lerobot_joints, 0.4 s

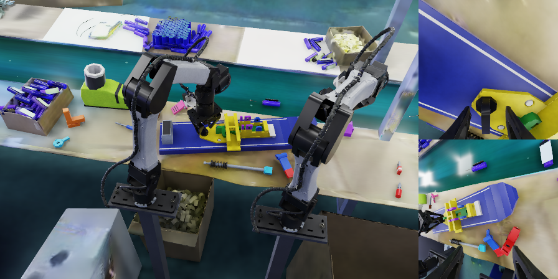R joints -29 81 72 -71 -35 -19, 281 -268 189, 41 43 -81, -2 -88 -48, 64. L joints -26 100 67 -56 -3 -73, 281 90 51, 3 4 -100, 73 -68 0, 46. Camera -579 -89 970, 66 12 -74, 19 -98 0
{"right_j1.pos": -29.2, "right_j2.pos": 81.3, "right_j3.pos": 72.2, "right_j4.pos": -70.7, "right_j5.pos": -34.8, "right_j6.pos": -18.9, "right_grip.pos": 68, "left_j1.pos": -26.2, "left_j2.pos": 100.2, "left_j3.pos": 67.5, "left_j4.pos": -56.3, "left_j5.pos": -2.6, "left_j6.pos": -73.1, "left_grip.pos": 49}

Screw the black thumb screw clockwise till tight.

{"right_j1.pos": -29.2, "right_j2.pos": 81.3, "right_j3.pos": 72.2, "right_j4.pos": -70.7, "right_j5.pos": -34.8, "right_j6.pos": -18.9, "right_grip.pos": 68, "left_j1.pos": -26.3, "left_j2.pos": 99.6, "left_j3.pos": 66.9, "left_j4.pos": -56.4, "left_j5.pos": -2.6, "left_j6.pos": -73.5, "left_grip.pos": 49}
